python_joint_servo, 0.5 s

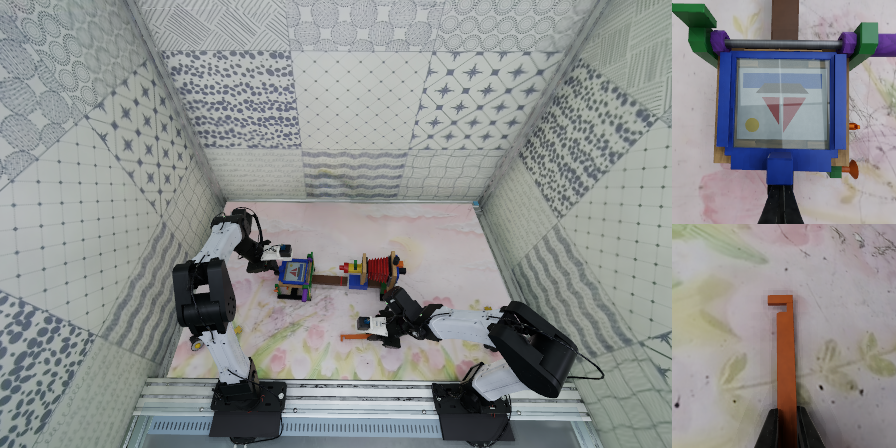R joints 43 89 31 -4 -26 -42, 165 -43 14, -1 61 -79, 100 2 1, 12. L joints 7 108 85 -69 26 99, 352 271 107, 0 -47 -88, -100 3 -2, 0. Camera -95 65 906, 62 1 -78, 1 -100 0
right.servo_j([0.748, 1.548, 0.534, -0.076, -0.452, -0.725])
right.gripper.move(0.012)
left.servo_j([0.123, 1.883, 1.481, -1.197, 0.462, 1.730])
left.gripper.move(0.000)

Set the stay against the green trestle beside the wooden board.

right.servo_j([0.752, 1.496, 0.563, -0.138, -0.439, -0.731])
right.gripper.move(0.000)
left.servo_j([0.142, 1.891, 1.546, -1.300, 0.464, 1.730])
